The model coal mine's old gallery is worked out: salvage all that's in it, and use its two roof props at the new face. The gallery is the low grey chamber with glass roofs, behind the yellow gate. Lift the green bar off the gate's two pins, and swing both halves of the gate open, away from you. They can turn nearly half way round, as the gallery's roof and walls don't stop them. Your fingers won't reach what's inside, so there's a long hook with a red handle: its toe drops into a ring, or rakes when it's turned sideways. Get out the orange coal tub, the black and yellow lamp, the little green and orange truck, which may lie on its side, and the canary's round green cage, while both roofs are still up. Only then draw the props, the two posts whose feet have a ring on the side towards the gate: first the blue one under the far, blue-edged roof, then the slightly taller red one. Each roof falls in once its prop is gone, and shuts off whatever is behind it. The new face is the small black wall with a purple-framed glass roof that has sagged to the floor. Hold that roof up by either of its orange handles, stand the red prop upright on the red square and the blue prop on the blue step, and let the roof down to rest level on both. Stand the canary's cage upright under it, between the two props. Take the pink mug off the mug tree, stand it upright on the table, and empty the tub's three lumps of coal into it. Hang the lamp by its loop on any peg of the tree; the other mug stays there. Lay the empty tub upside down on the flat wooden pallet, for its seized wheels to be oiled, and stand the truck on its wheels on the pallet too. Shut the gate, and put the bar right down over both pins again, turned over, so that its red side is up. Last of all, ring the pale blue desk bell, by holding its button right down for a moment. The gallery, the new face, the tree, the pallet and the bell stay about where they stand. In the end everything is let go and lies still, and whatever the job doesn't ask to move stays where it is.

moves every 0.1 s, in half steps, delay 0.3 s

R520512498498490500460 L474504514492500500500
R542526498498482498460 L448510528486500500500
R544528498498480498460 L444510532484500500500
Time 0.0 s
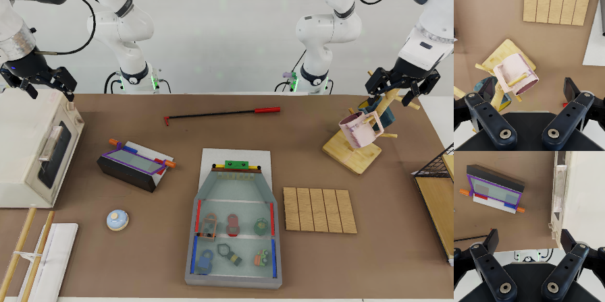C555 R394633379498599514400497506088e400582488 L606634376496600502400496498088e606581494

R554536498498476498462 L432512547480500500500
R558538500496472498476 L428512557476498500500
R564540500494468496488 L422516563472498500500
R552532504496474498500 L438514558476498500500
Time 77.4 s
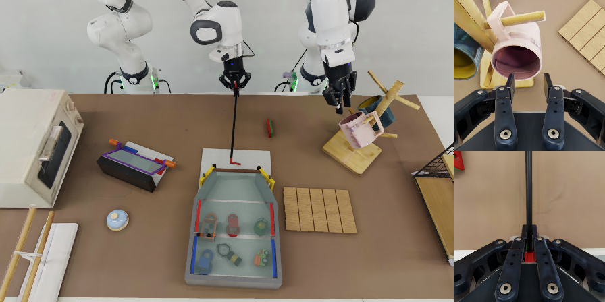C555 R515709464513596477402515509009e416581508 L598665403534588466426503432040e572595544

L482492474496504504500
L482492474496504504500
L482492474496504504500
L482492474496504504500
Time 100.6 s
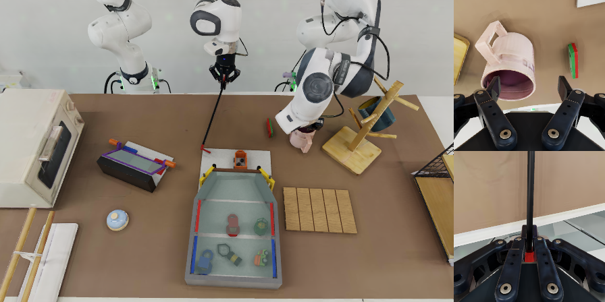C555 R501713479493599486402496520009e412580514 L566692408510592539403500524076e599584486

L492456498452498516500
L498458500452498516500
L500458498452498518500
L498458496452498518500
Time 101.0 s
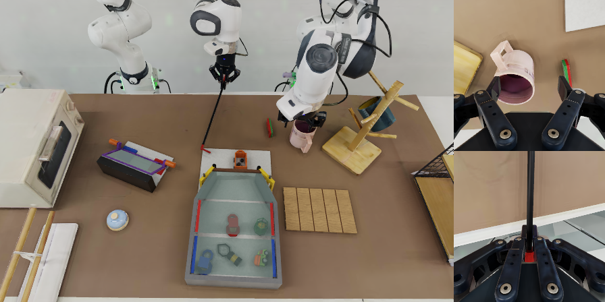C555 R501713479493599486402496520009e412580514 L563685401507598517403503524076e597582498

L496458494450498518500
L494466502464498514500
L494474512480500512500
L494480514492500510500
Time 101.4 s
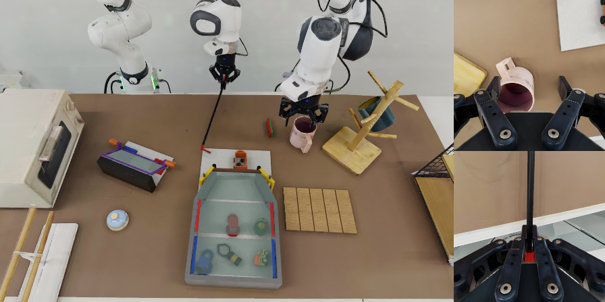C555 R501713479493599486402496520009e412580514 L563681398501600492403503522076e593581513

L492484510496502510500
L488486506498502510500
L488486506498502510500
L486486508498502510500
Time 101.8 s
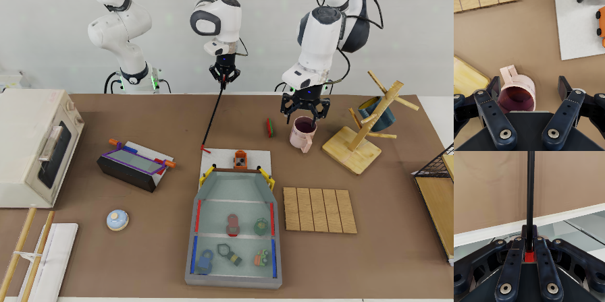C555 R501713479493599486402496520009e412580514 L564679398501599484402504521076e592582521

L486486508500502510500
L486486508500502510500
L486486508500502510500
L486486508500502510500
L486486508500502510500
L486486508500502510500
L488488508498502508500
L494490506
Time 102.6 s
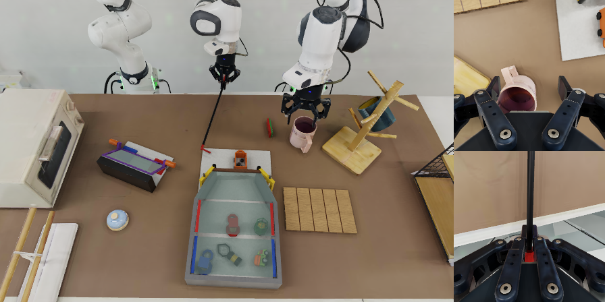C555 R501713479493599486402496520009e412580514 L564679398499599484402502521076e593582521

L498494506
L500496506
L500498504
hold
